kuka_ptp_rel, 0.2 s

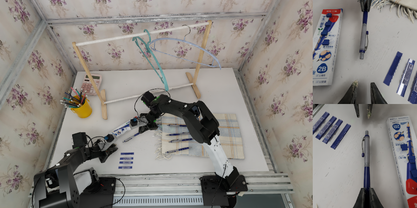R joints 43 131 97 -46 -41 -72, 265 92 44, -35 56 -75, 87 49 -4, 8. L joints 17 64 10 -19 49 66, 181 228 29, 41 -66 -63, -84 -55 2, 21. Camera -129 -7 923, 54 1 -84, -1 -100 -2

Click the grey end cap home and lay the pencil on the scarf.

R: PTP_REL {A1 -0.35, A2 -9.42, A3 -15.66, A4 13.91, A5 2.68, A6 11.73}
R: GRIP(0.0)
L: PTP_REL {A1 0.17, A2 0.05, A3 0.08, A4 -0.16, A5 0.05, A6 0.25}
L: GRIP(21.9)
